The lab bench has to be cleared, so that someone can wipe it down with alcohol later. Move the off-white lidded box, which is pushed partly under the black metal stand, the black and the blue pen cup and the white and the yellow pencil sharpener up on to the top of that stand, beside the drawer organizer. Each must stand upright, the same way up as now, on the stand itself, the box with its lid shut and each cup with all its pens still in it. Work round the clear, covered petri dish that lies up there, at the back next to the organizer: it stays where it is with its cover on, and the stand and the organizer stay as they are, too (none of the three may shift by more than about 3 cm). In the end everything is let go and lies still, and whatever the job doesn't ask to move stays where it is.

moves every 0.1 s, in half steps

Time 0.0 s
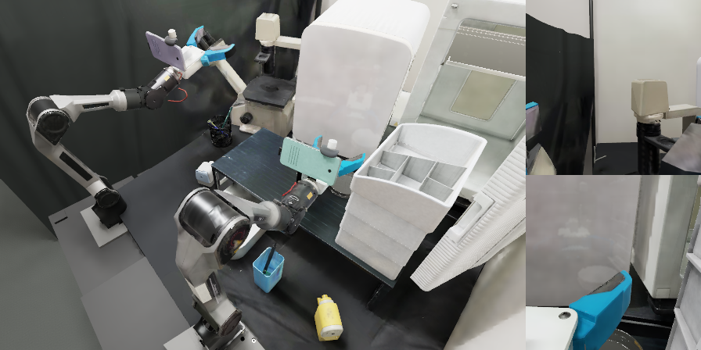C547 R559640409562496578578494438123 L468597499565467569573501432122

R477504486498500509500 L495526495495502505500
R453508471498498519500 L492554489490502510500
R422514451496498531495 L486592480482504520500
R404514438496498540495 L480610471478506523500
R392518430495496544490 L475624466475508526500
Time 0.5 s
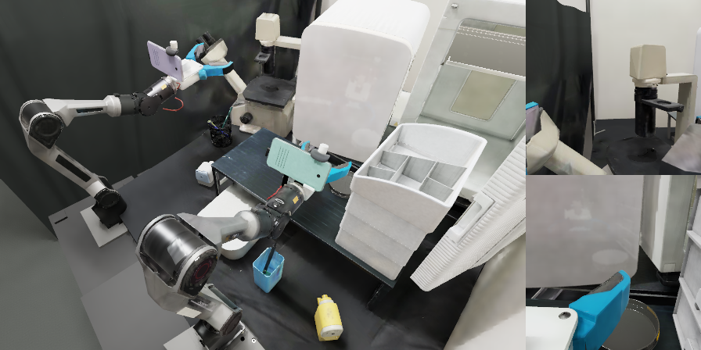C547 R546641401561508579579504439117 L465614496569482570572501430122

R387524425496496548493 L472632463475508528500
R384530422496496550490 L472636461473506528500
R380534421498494549493 L474636461473506530500
R377538419498492549489 L474636461475504530500
R375538418498492551492 L472636461475504528500
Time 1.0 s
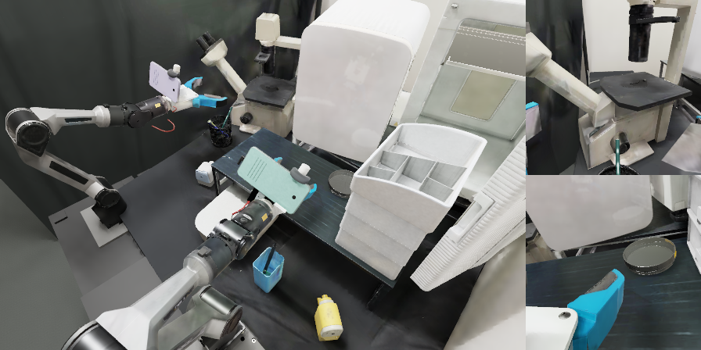C547 R521645385552527581576527441100 L459643488572511568569502427122

R374538416498490551493 L472634463475504528500
R372538416498490551500 L472632463475504528500
R371538420498490549500 L477614468479504525500
R372534424499490547500 L483598475482504520500
R386524434500492541500 L489556486488502513500
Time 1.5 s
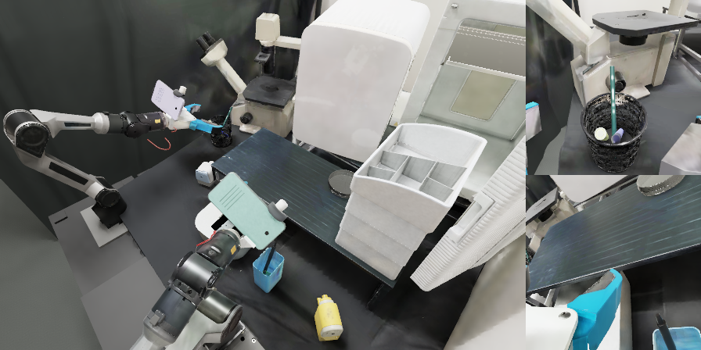C547 R495651368536542583568549446095 L454667482570534563566501425122

R400516443501494535500 L494528493493500506500
R440506465502498522500 L497512496
R468500484502500512500 L500506498
R489494496503500505500 L500504498
R496490499 L500506498
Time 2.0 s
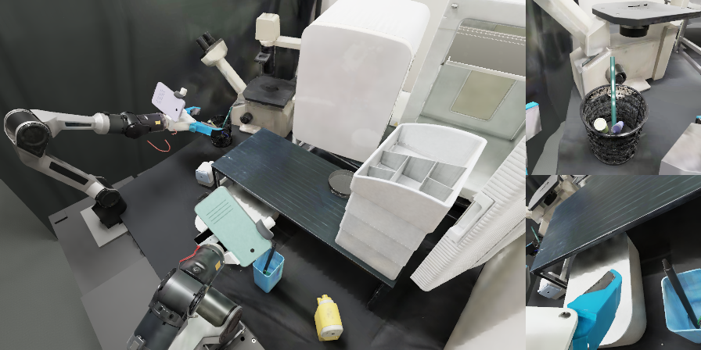C547 R485654362529546584563556447095 L453669481569536563567501426122

R496488501 L502504498
R498488500 L502504498
R500490500
R498494500
hold
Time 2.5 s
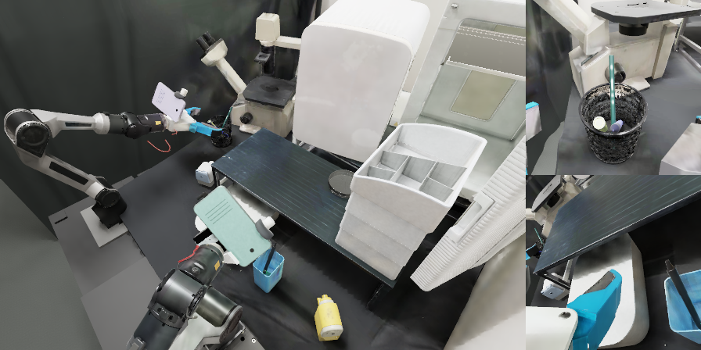C547 R485652362529545584563557447095 L453669481569536562567501425122

hold
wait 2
L498530498495502505500
L495562497490502512500
L513580512488502513500
L528582527492502510500
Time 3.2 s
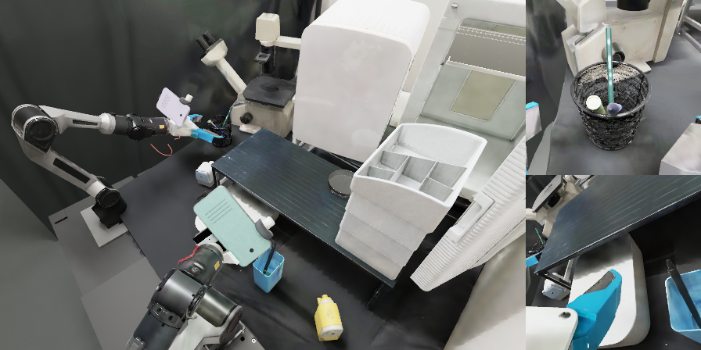C547 R485652362529545584563558447095 L454677480568543559566501424122

L539554539
L547520548
L536490537505498495460
L524478526507498494460
L513476514505500495460
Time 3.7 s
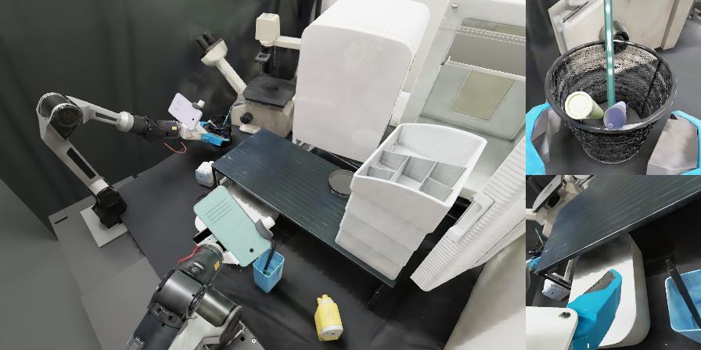C547 R485652362529545584563558447095 L459688485566548558566501424083

L508480509505500495460
L508480509503500495468
L508480509503500495475
L507480507503500495475
L506482507503500495475
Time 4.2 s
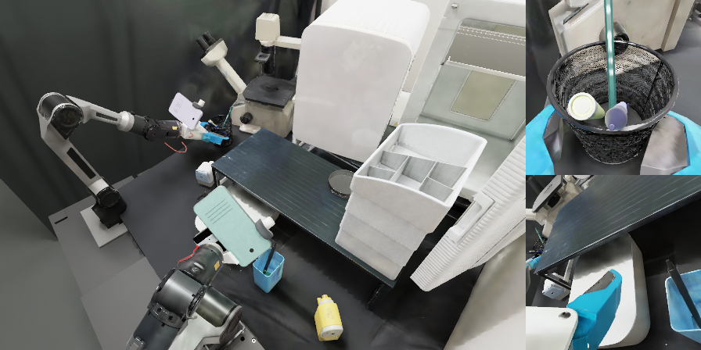C547 R485652362529545584563558447095 L460688486566548558566501425070

L506466501
L507452494504502497490
L514434481504504497490
L522422467502508500490
L517444472502506500490
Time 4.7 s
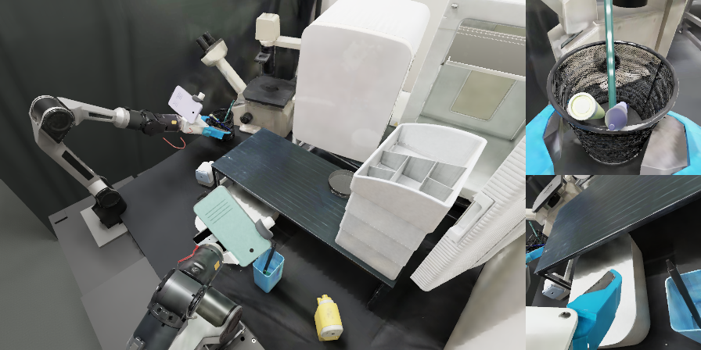C547 R485652362529545584563558447095 L463678484568546557564501423070

L507470482
L498492492
L497498495
L497496495
L497496495
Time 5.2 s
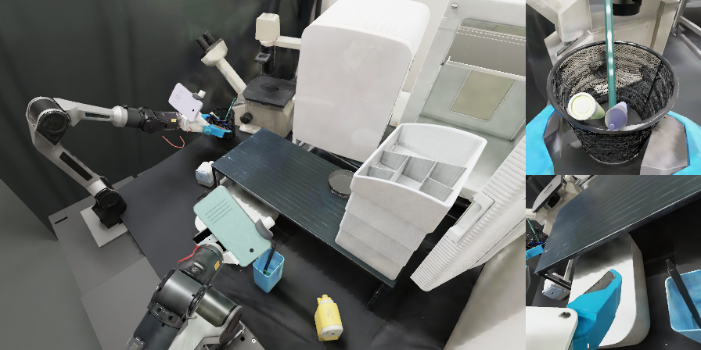C547 R485652362529545584563558447095 L463676483569546557563501423070

L499494496
L500496498
hold
hold
hold
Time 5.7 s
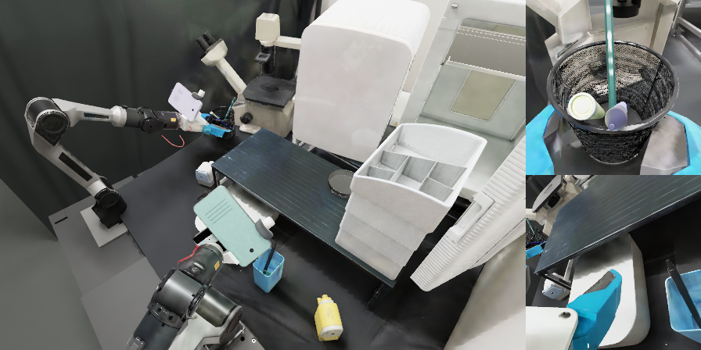C547 R485652362529545584563558447095 L463676482569546557563501423070

L513472485500504500490
L528446470500506500490
L547408452500508500490
L559384439500510498490
L563378428500508498490
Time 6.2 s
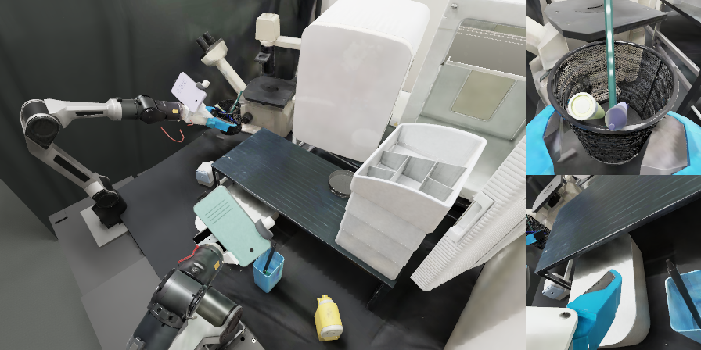C547 R485652362529545584563558447095 L472661474572546552558501419070

L564380424500506500490
L571402416500504502490
L578420411500504502490
L590462402499506504490
L598496398499506504490
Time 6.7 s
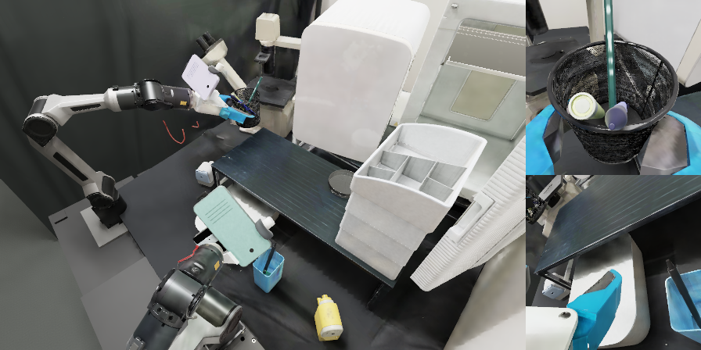C547 R485652362529545584563558447095 L489640453577544547552500415070

L601516397499504506490
L606520399501502504490
L606516401
L609510402
L607506413502494502490
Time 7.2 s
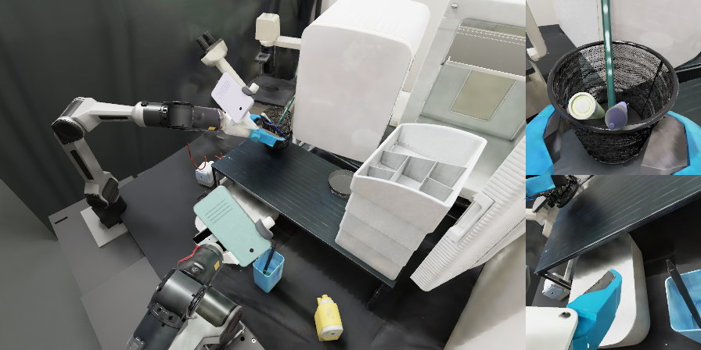C547 R485652362529545584563558447095 L513643428578545544549500413070

L605506423503492504490
L596508441505492503490
L589512455505492503490
L581522467503494505490
L577530476503494505490
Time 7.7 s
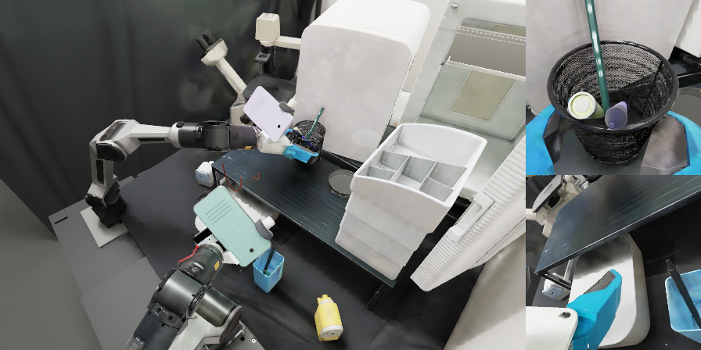C547 R485652362529545584563558447095 L534643413577545545550500414070

L553544489503496505490
L532556497503496505490
L511544506503496504490
L506524511
L504506511
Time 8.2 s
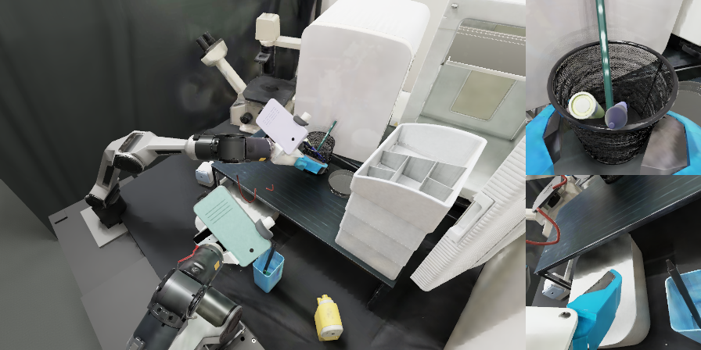C547 R485652362529545584563558447095 L540650411576547546551501414070

L502504512
L502504510
L502504510
L502504510
L502506508
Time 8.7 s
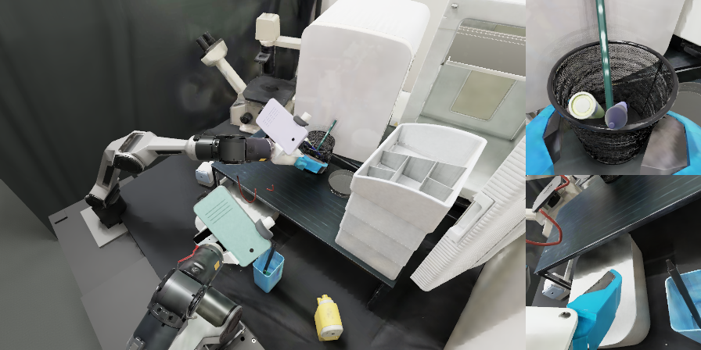C547 R485652362529545584563558447095 L540650412576546547551502414070

L501506504
L501504504
L500504502
L498504502
L500504500
L500504500
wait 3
L500502500500500500523
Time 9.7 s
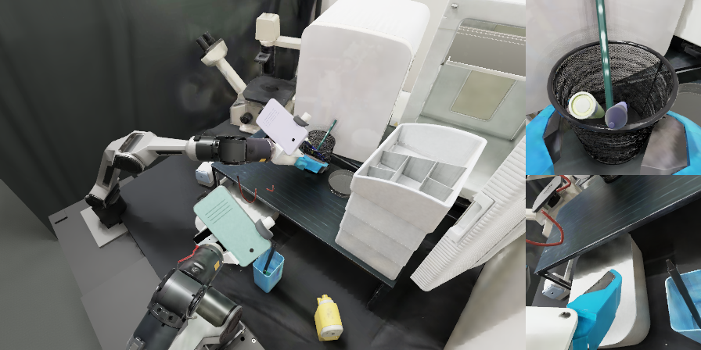C547 R485652362529545584563558447095 L540650412576545547552502414072

L500500498500500500523
L500500498500500500518
hold
L484488493
L472476485
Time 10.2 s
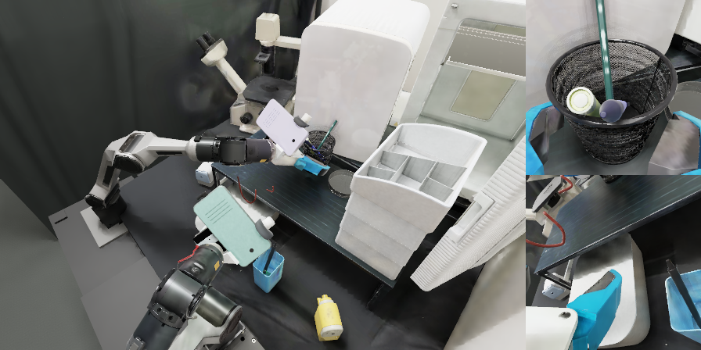C547 R485652362529545584563558447095 L539651412576546547551503414092

L441480469493502504500
L413480457485506505500
L381482455473508506500
L362486455462510504500
L354486455457512501508
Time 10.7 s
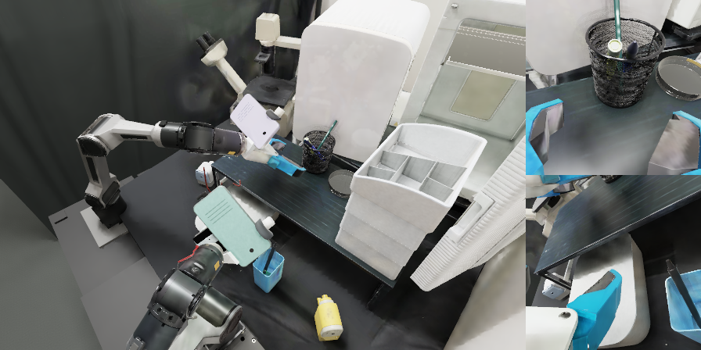C547 R485652362529545584563558447095 L519647405575554537548494412094

L351486451455512499508
L351488451456512497513
L350492453456510497509
L349498451458510494514
L351504449460510494510
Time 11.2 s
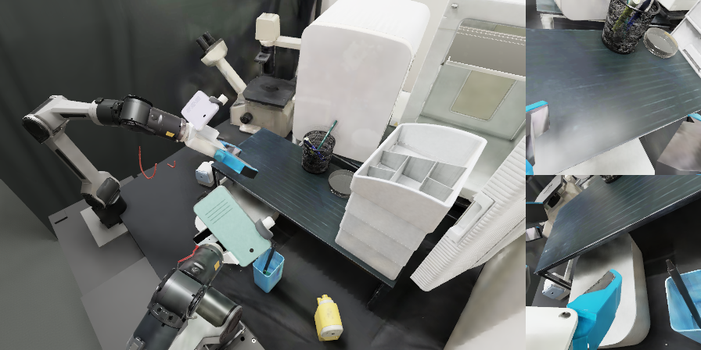C547 R485652362529545584563558447095 L491645397578560518542470414112

L357520442462512492509
L362534436460514492505
L391564426460516494500
L416586417460520494500
L457594431469518496500
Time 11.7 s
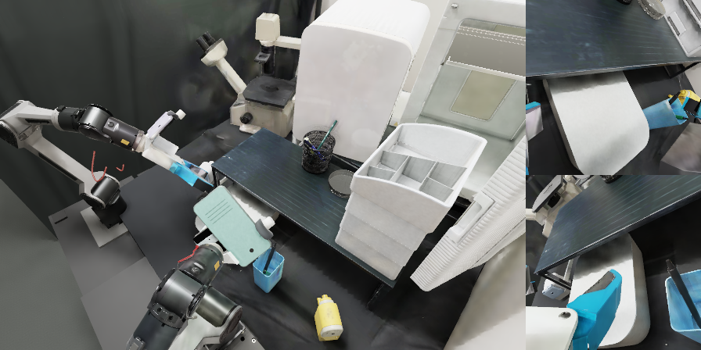C547 R485652362529545584563558447095 L463657386581559494533447422120

L488590449477514497500
L504550471485506495500
L507514482491504494500
L506492491495500495500
L503488493495500497500
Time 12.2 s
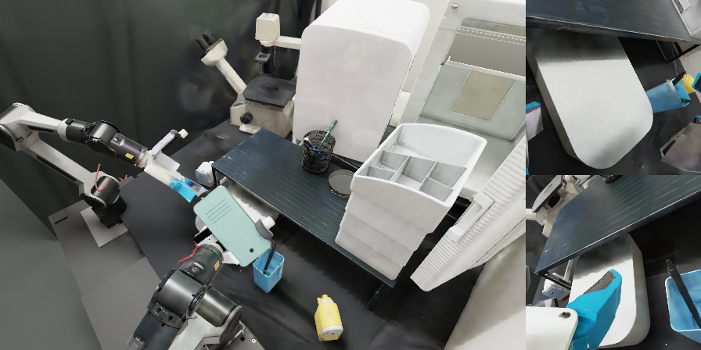C547 R485652362529545584563558447095 L463667382581558487529442424120

L501492494
L501492496
L501492496
L501494496
L502494498
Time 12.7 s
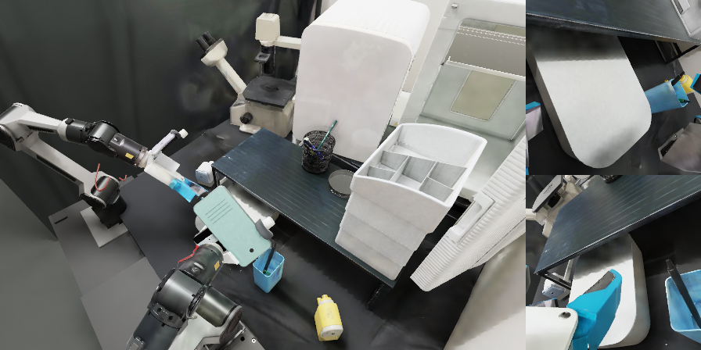C547 R485652362529545584563558447095 L463666381581557486529441425120

L502494498
L500496500
hold
hold
hold
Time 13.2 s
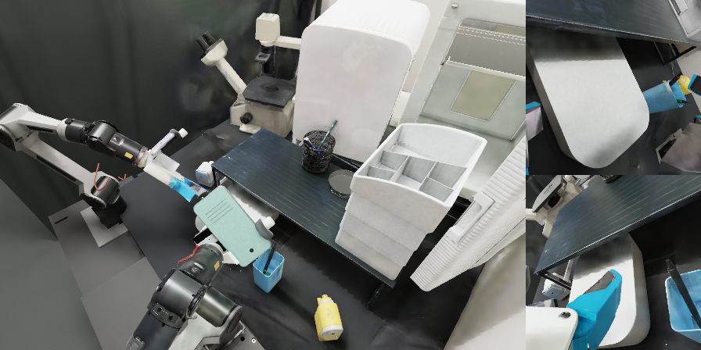C547 R485652362529545584563558447095 L463666381581557486529440425120

hold
R508514517486496503500
R515526536472490504500
R526538548462482506500
R533540552464478505500
R536546548469474508500
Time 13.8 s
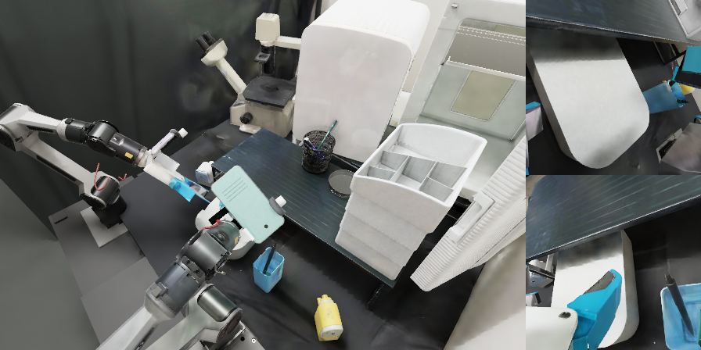C547 R488658367522562575564549441095 L463666381581557486529441425120

R534552544472466512500
R520570537475460519500 L504508501
R514586530478460523500 L507514503
R510600529487466527500 L525542511
R504604532496474529500 L539574519500500500500
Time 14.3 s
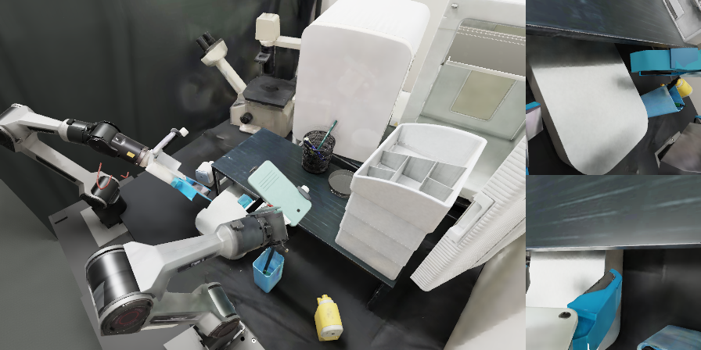C547 R495675375493576565570550449095 L465666382583554486527439425120

R499586533504486528500 L547580519
R494572530507498523500 L550572514
R482540524507502515500 L541542502
R470520521504502511500 L535518491500498500500
R454506514502496512500 L529496484497498496500
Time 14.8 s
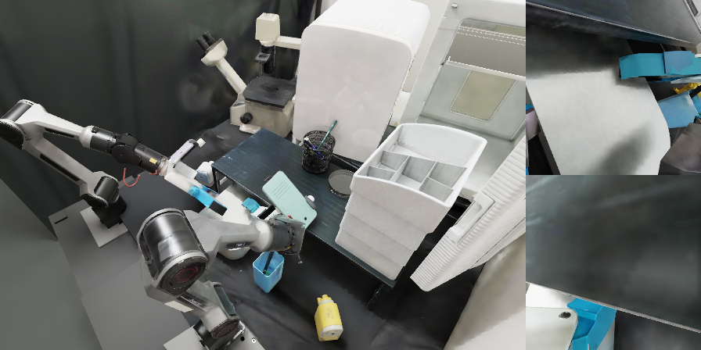C547 R495684381485572568565559452095 L474676384582555486528439426120

R438502509501492516500 L530480479496500493500
R439500502499490516500 L527474482496500491500
R429498502500488520500 L528466478496502489500
R417490493500490520500 L516456466495504487500
R407484482500492520500 L505444454494506483500
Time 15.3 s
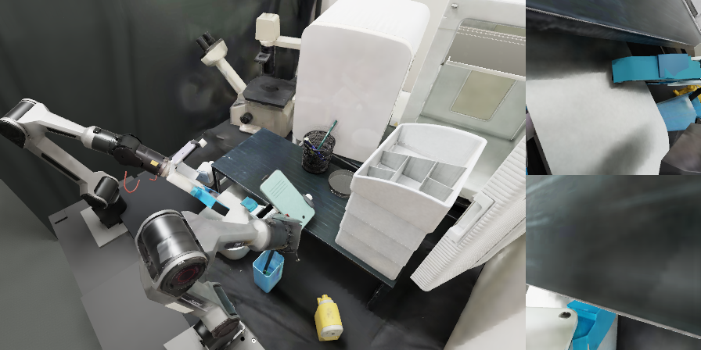C547 R494685381487572568566557452095 L474676383582555486528439426122

R386476472501492522500 L488430433492510479500
R369466468501492524500 L473414418489512476500
R353466461502490528500 L457412401485516479500
R340468457500490531500 L448412386481518479500
R333472455501490533500 L439420380480520482500
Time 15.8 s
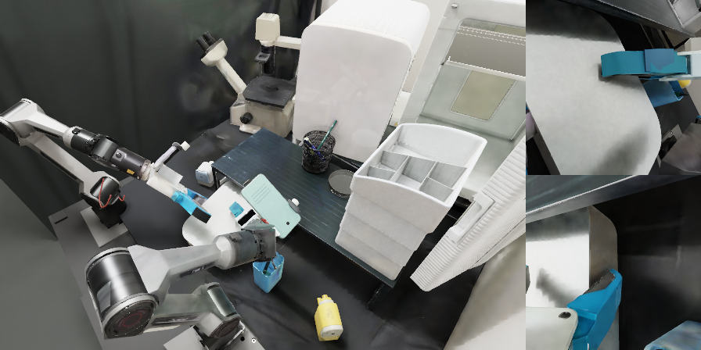C547 R486681374493573568567554449095 L464671373583553482524438425122

R331476451499492535500 L433424375478522484500
R342476457501494535500 L432430379479524486500
R357478460501496535500 L433436381479524488500
R371472467503498532500 L438442388480524490500
R385468475504500530500 L443446393482524490500
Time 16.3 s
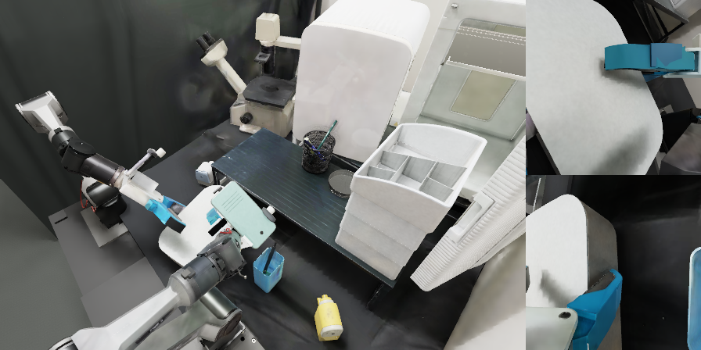C547 R473678368496572570568553450096 L450670366582554481524438426123

R403474483503500532500 L466444405481524488500
R425480493501502533500 L486438413483524485500
R441482502502504530500 L500432418484524483500
R444482505502502530500 L504430422486524480500
R451478508504502528500 L506430419486524480500
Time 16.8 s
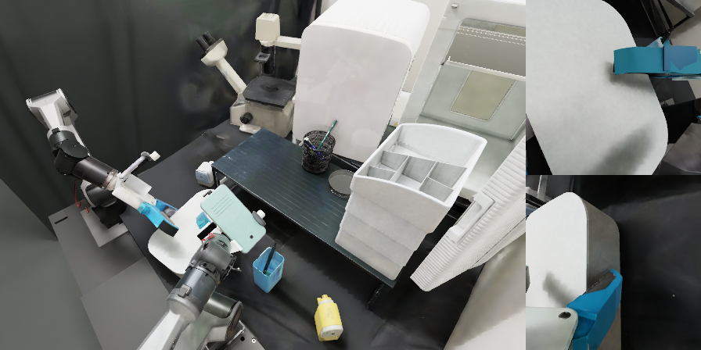C547 R466678364493573568567554450096 L445672364580557481527438427123

R455476511506502527500 L506428419484524481500
R455476511505502525500 L506428419486524480500
R456474513507502525500 L508428421486524480500
R456476513507502525500 L508428421486524480500
R456476513507502525500 L508428421486524480500
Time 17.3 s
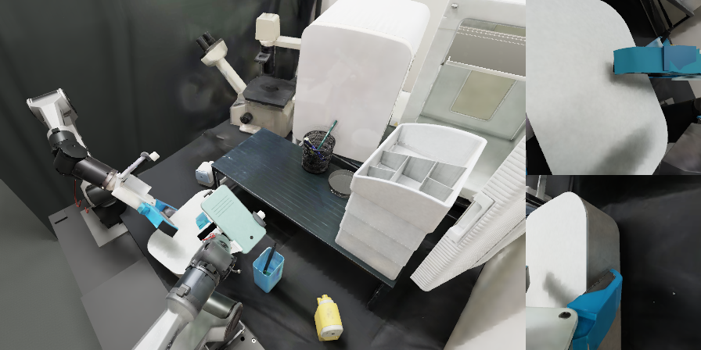C547 R466678364492573568567554449096 L445672364580557481527438427123

R456476513507502525500 L508428421484524481500
R456476513507502523500 L508428421484524481500
R456476513507502523500 L508428419484524481500
R458474513507502525500 L508428419484526481500
R458474513507504525500 L507428417484526481500
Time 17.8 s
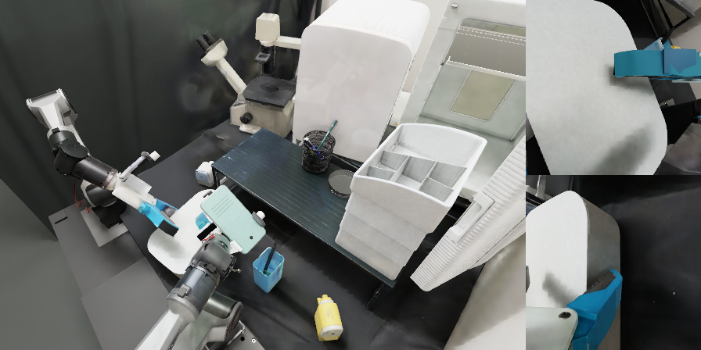C547 R466679364492573568567554449096 L445672365580557482527438426123

R456454515507502525500 L506408419483526479500
R455432518509502525500 L504390420483524479500
R454402524511502524500 L505362423483524477500
R455382530513504524500 L505346425483524477500
R452372532513504524500 L504340428483524477500
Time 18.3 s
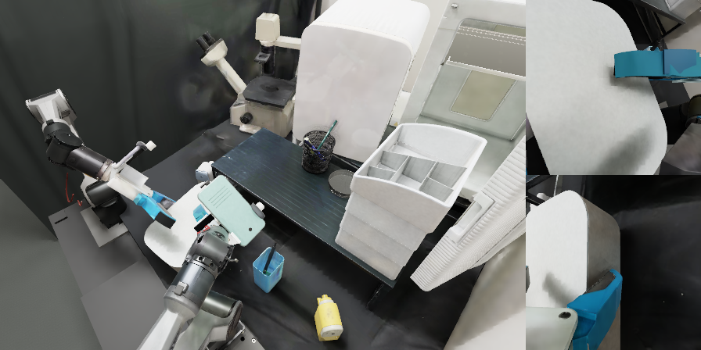C547 R465669364492572569567555450096 L445662366580557482527439426123

R450368533513504526500 L505338427483524475500
R450368535515500523500 L506338429483524475500
R450366535517498521500 L508338431483522475500
R448364537519492514500 L511342432485522475500
R446364536520486508500 L513344432485520477500
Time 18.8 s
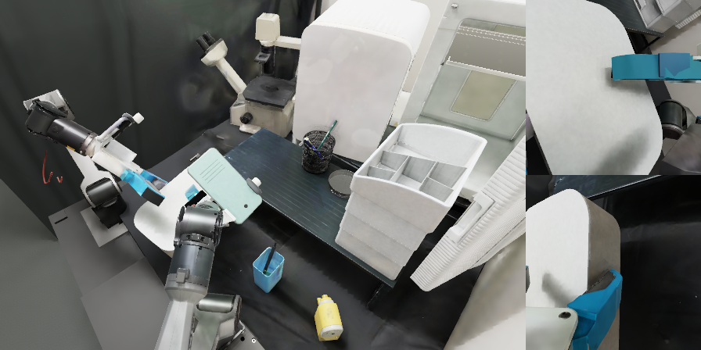C547 R464651366492572569570553452096 L443642367582554480524437427123

R451376541517492515500 L520356441487518476500
R457386548515500523500 L526372448487518478500
R456410546516502527500 L526404446490518480500
R456430542517500525500 L524430438490518482500
R454442536519498523500 L523448432489516484500
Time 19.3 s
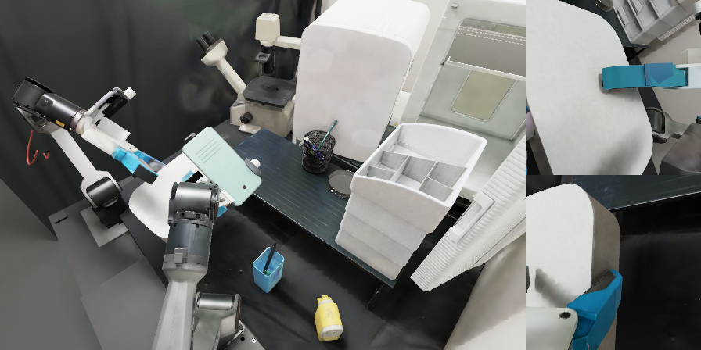C547 R464642367492573568570553451096 L444629369584551479521436426123

R454444536519498521500 L520456430487516486500
R454444536519498521500 L520456430487516486500
R454444536519498521500 L520456430487516484500
R457442537521498520500 L520454430489516484500
R459440537521498520500 L520454429487516484500
R459440539521498520500 L520454429487516484500
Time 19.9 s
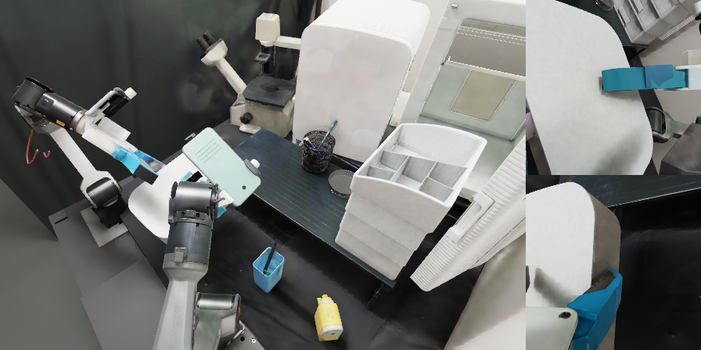C547 R463642367492574567570553451096 L444629369583551479521436426123

R465440550519504525500 L530450447489514484500
R472438561517510531500 L539444463488512482500
R477440568516508529500 L547444478490510482500
R478442572517502525500 L550444486490510482500
R478446570517498521500 L549448492490508484500
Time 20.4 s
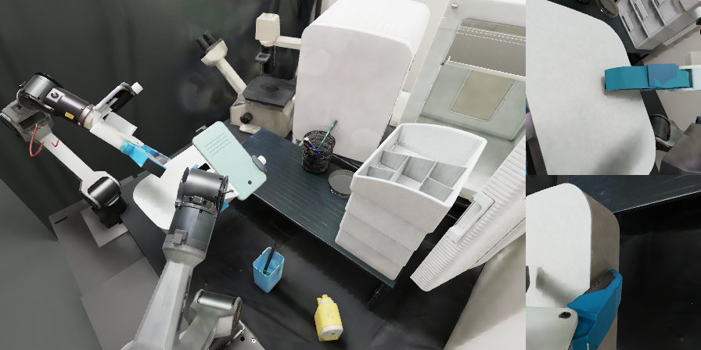C547 R466641372491574566564555447096 L447629375583552481522437426123

R480448570516498519500 L550450496490508484500
R482452571516498517500 L551458502491506486500
R484456573516498517500 L554464505491506487500
R489460578516498517500 L555472511492506489500
R492462581515498515500 L554478515492506491500
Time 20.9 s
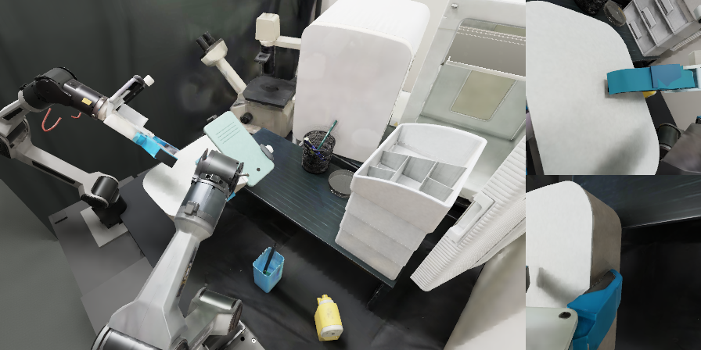C547 R469641380489575565564556447096 L452630384583553483523439424123

R499462586515498515500 L559482519491506494500
R502462591513498516500 L559488519489508496500
R509464594513498516500 L563490518487510497500
R511462594513498516500 L566490513487510497500
R513460595515498515500 L569488510485512497500
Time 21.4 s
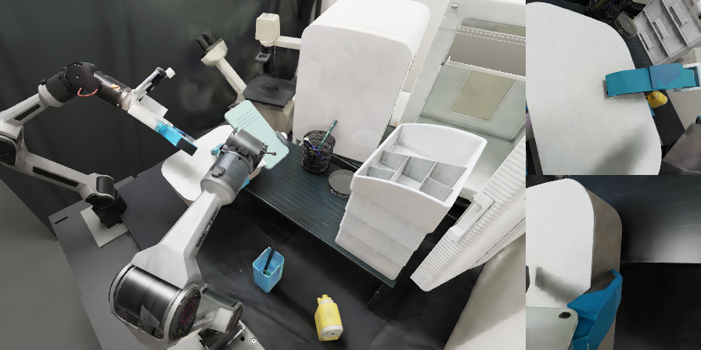C547 R478643392487576563564555446096 L461632397582554483523441423123

R511460596515498515500 L571488506485512497500
R510460596515496515500 L570486504485512497500
R508458596515496515500 L574486501483512497500
R506456597516496517500 L573484499483512497500
R502456598516496517500 L574484495481512498500
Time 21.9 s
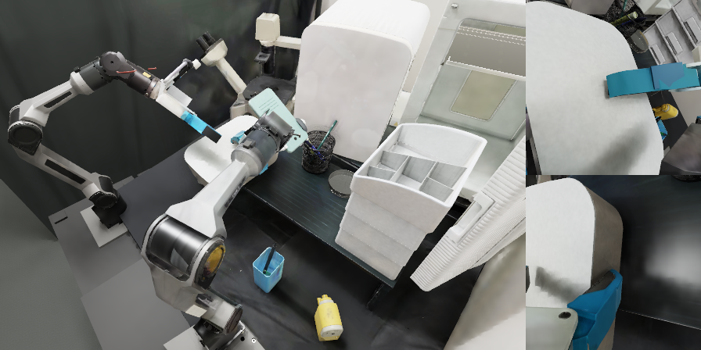C547 R490644406487576563565555447096 L474633410581556484524443422123

R497458597516496517500 L575486489481512498500
R493458595514496518500 L574486485481514498500
R488464590514494518500 L571492477479514496500
R481470586514494518500 L567498470479516496500
R462502563510494518500 L547520450477516499500
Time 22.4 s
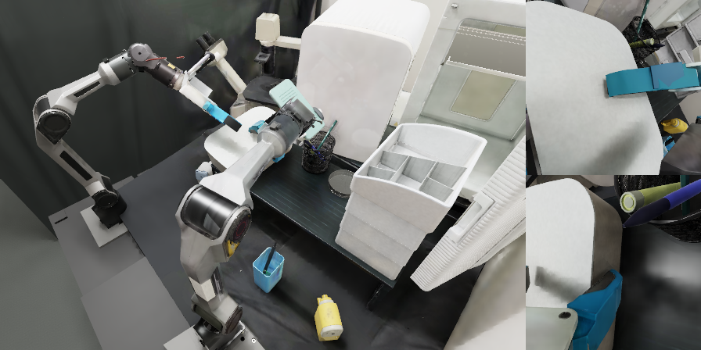C547 R502646418488576564565555447096 L485635422581556484524443422123

R448530545510494518500 L531540434476516501500
R461522530509498514500 L516532450482510500500
R484508520509502513500 L507522474486504501500
R494502509506502511500 L499514478486504503500
R504504501504502507500 L495512487488504502500
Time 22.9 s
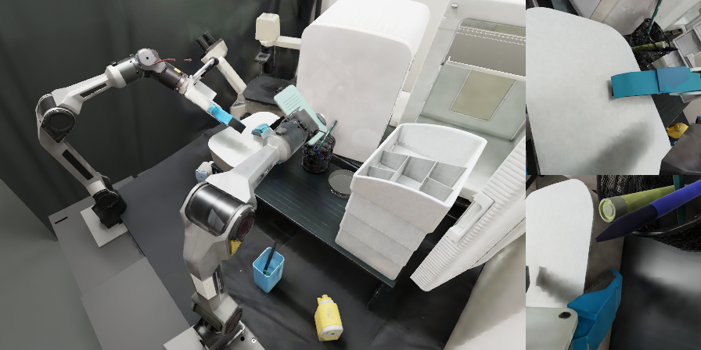C547 R503649420486573566563558449096 L486639425582555484525441423123

R503506504 L496512482491504504500
R499506504 L498514480491504504500
R495506503 L498514478493506504500
R495506503 L498514478493506504500
R495506503 L498514478493506504500
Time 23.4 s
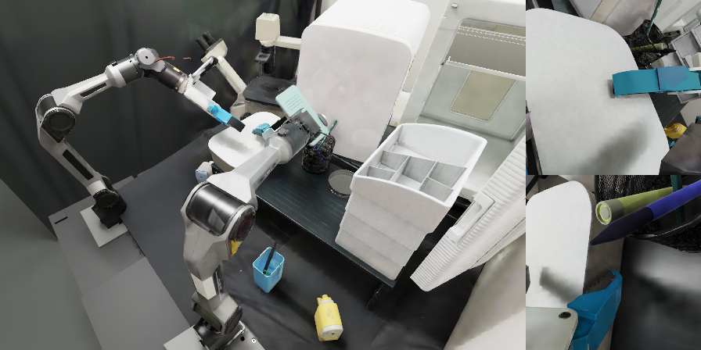C547 R503649420486573567562559449095 L486638425582554484525440424122

R495506503 L499516478493504506500
R495506503 L500514480493504506500
R496506503 L500514480493504504500
R496504501 L498512482495504503500
R496502501 L498512482495504503500
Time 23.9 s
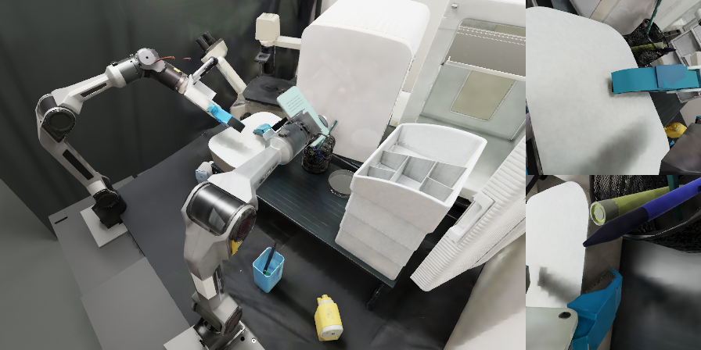C547 R504649420486573567562560449095 L486639425582554483524440424122

R494502501 L499510484495504503500
R494502501 L499508486496502503500
R496502501 L499508486
R496502501 L500508490
R496500501 L500506488
R496500499 L500504488
R496500499 L500504490
R496500501 L500504490
R496500501 L500504490
R496500501 L500504490
R496500501 L500502490
R496500501 L500502490
L500502490
L500502492
L500502492
R509492482 L482502510
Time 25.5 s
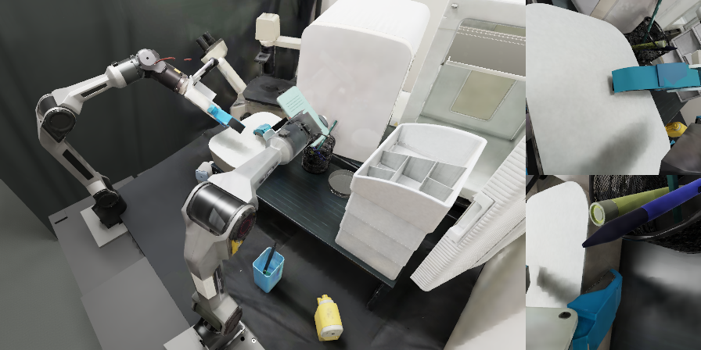C547 R504650420486573567562560449095 L486639425582555483524439424122

R519482463498500498500 L461502528
R524472428497504496500 L431500520505496503500
R530462396498508490500 L408494517515490501500
R535474362498516482500 L391502514533478503500
R533498344497520476500 L379518508546470507500
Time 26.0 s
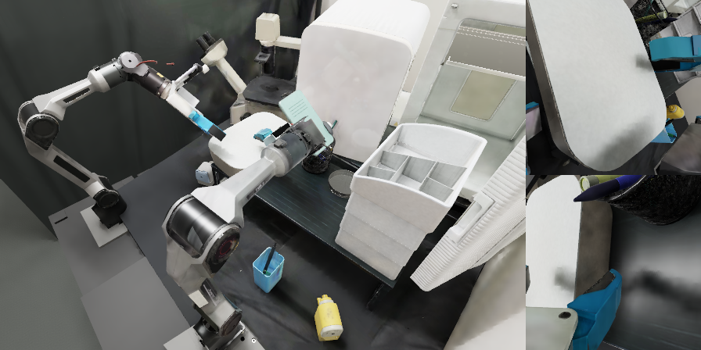C547 R504645406489572568559560446095 L470643418578559482528440425122

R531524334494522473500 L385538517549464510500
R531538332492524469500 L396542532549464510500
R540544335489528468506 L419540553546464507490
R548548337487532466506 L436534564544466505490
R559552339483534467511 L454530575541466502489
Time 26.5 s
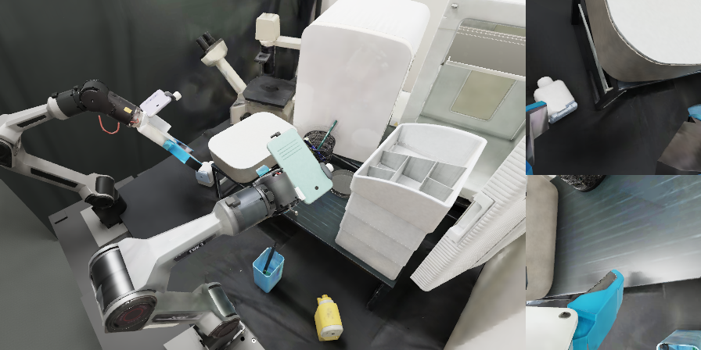C547 R508651375513575565556549433102 L449659414568572509548465419111

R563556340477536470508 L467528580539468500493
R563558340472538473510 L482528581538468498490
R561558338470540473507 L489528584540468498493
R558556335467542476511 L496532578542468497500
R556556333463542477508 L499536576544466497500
